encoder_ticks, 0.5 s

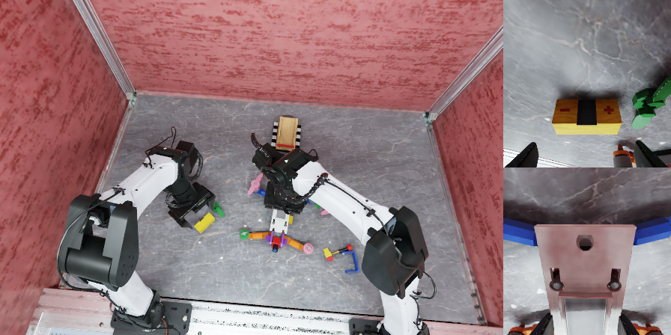R joints 44 125 106 -72 1 51, 304 -19 73, 1 -3 -100, -12 -99 3, 48. L joints -8 104 68 -65 18 -58, 261 216 55, -22 -26 -94, 78 -63 -1, 75. Camera 25 54 827, 47 3 -88, 8 -100 1
2549,3467,3251,1230,2063,2629,48,1953,3226,2821,1304,2248,1393,75

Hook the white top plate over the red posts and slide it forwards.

2549,3467,3242,1239,2063,2628,38,1953,3227,2822,1304,2248,1393,76
